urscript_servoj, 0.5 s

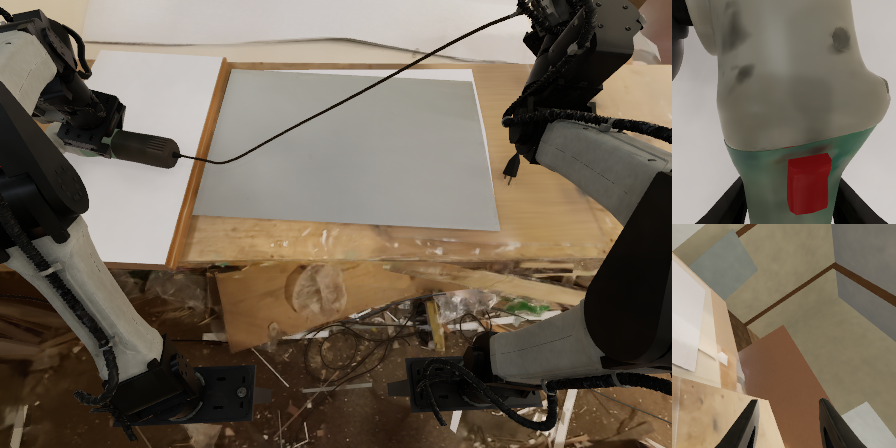R joints -9 91 58 44 20 -62, 474 -369 343, 85 -49 19, -40 -37 84, 42. L joints 21 127 111 -59 -5 -57, 453 421 77, 20 16 -97, 96 -21 16, 56. Camera -11 6 608, 45 -4 -89, -4 -100 2
servoj([-0.1639, 1.5887, 1.0166, 0.7738, 0.3498, -1.0907]) # right
rq_move(142) # right
servoj([0.3728, 2.2181, 1.9294, -1.0304, -0.0802, -0.9959]) # left
rq_move(104) # left

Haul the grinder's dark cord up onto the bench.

servoj([-0.2909, 1.7346, 1.0779, 0.7954, 0.2554, -1.0921]) # right
rq_move(144) # right
servoj([0.3736, 2.2346, 1.9583, -1.0651, -0.0703, -0.9954]) # left
rq_move(215) # left
